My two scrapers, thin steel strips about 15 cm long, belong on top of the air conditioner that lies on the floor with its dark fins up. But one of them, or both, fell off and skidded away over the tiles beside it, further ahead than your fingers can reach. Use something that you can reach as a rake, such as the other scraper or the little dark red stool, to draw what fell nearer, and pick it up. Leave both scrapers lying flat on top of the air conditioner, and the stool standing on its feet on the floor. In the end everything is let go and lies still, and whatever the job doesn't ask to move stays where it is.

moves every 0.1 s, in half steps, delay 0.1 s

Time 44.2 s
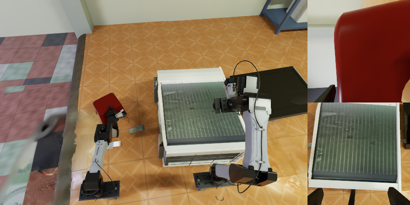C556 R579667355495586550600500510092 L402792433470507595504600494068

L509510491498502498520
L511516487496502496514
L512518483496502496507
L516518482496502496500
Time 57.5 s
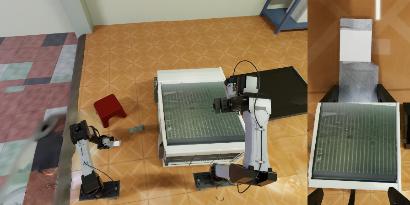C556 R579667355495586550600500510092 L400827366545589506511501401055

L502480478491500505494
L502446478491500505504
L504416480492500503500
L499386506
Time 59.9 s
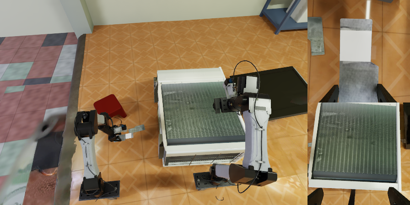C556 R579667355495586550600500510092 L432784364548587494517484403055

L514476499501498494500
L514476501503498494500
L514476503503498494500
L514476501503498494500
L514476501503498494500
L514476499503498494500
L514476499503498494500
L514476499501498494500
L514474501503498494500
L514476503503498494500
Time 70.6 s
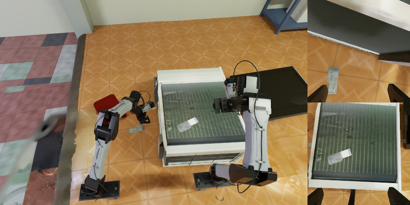C556 R579667355495586550600500510092 L482753388551586503533483407086

L473558509505506490500
L476548498499504494500
L476550498501504494500
L477548506505502492500
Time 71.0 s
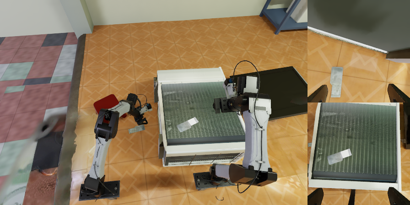C556 R579667355495586550600500510092 L478763391553584505533485407086

L471560509505502490500
L476546498501502494500
L474548497501502494505
L477548506507502493505
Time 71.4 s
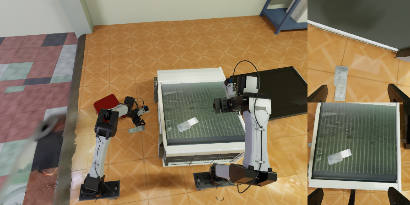C556 R579667355495586550600500510092 L473773394555583509534488407088

L473558513509500493500
L476544502503500494500
L476546502503500494500
L477544512507500493500
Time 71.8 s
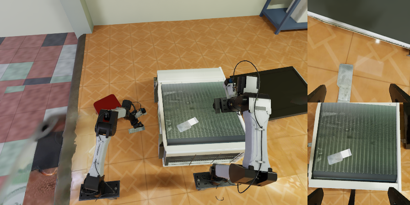C556 R579667355495586550600500510092 L468783397556582513535491407091

L472554517509500493500
L478536514507500495500
L482530522511500493500
L484524535517500492500
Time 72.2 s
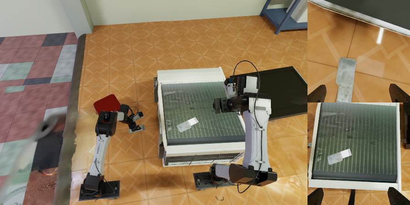C556 R579667355495586550600500510092 L463795397556582515537491408091

L482530534515500491500
L482530522511500495500
L490522519509502495500
L500510520509504495500
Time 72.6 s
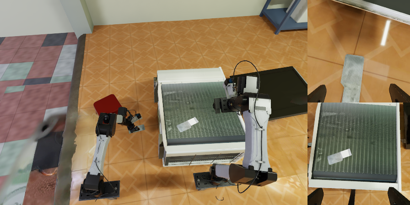C556 R579667355495586550600500510092 L459804399557580520539495408091

L506504523509504495500
L506500521509504495500
L504498519509502495500
L504494519507502495500
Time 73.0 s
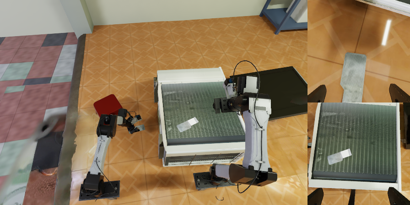C556 R579667355495586550600500510092 L458809400557580521539496408091

L504494519507502495500
L504492519507502495500
L504494517507502495500
L504488517507502495500
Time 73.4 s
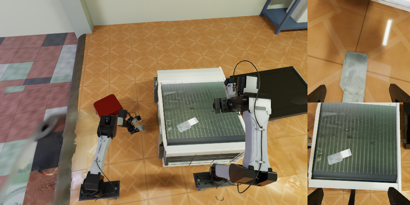C556 R579667355495586550600500510092 L458812400557580521539497408091

L504482517507502495500
L504478519507502495500
L506476519507502495500
L506476519507502495500
L506476517507502495500
L506476517507502495500
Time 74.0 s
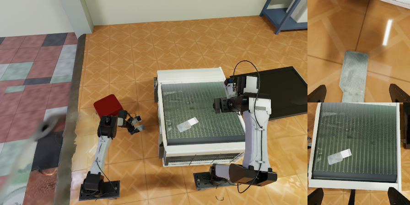C556 R579667355495586550600500510092 L458813400557580522539497408091

L506476517505502494500
L507478515505504494500
L507478515505502494500
L505478513505502494500
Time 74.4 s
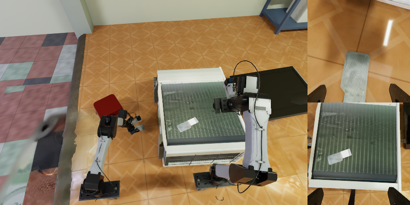C556 R579667355495586550600500510092 L458813401557579522539498408091

L505480511503502494500
L505480511504502496500
L505480511504502496500
L505480511504502496500
L505480511504502496500
L505480511502502496500
L505480511502502496500
L505480513504502496500
L505480511504502496500
L503506508500500496500
L503530506
L504528504498498496500
L502528500
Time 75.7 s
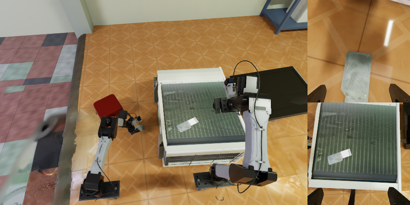C556 R579667355495586550600500510092 L458817401557579522539498408091

L503516512
L504510521
L504508517
L505506515
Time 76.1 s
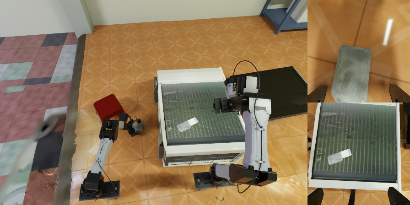C556 R579667355495586550600500510092 L458824399557579522539497408091

L503502514
L503496512
L503500506
L502506502
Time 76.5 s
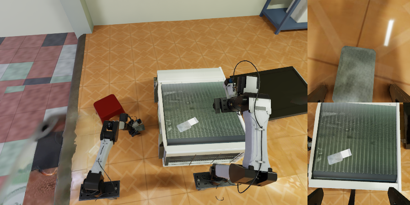C556 R579667355495586550600500510092 L458826401558578523539499408091

L502512500
L500514496494496499500
L499514490492496499500
L497514486492496499500
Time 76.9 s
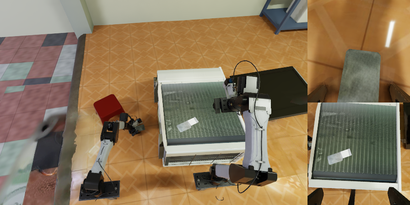C556 R579667355495586550600500510092 L459826403559577525538500408091

L497514486492496499500
L498514484492496501500
L498514484492496501500
L498514484492496501500
L498514484492496501500
L498514484492496501500
L498514484492496501500
L498514484492496501500
L496514483492498501500
